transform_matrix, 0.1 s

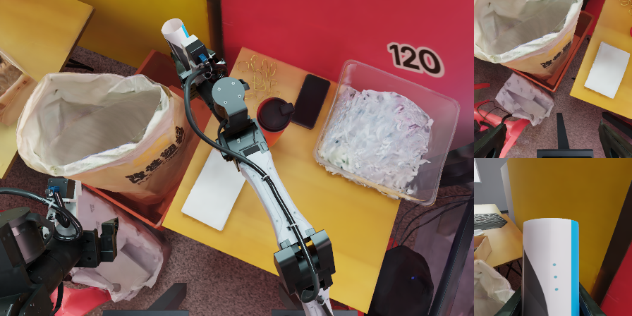R 633 100 291, 82 57 -3, 57 -82 2, 44. L 276 261 313, 47 0 -88, -2 -100 -1, 92. Camera 271 -10 912, 21 0 -98, 0 -100 0
right matrix: 0.010 0.567 0.824 0.633 0.030 -0.824 0.566 0.100 0.999 0.019 -0.025 0.291; gripper: 0.044
left matrix: 0.882 -0.025 0.471 0.276 -0.028 -1.000 -0.001 0.261 0.471 -0.012 -0.882 0.313; gripper: 0.092

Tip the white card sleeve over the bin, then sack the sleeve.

right matrix: 0.004 0.613 0.790 0.601 0.012 -0.790 0.613 0.212 1.000 0.007 -0.010 0.265; gripper: 0.043
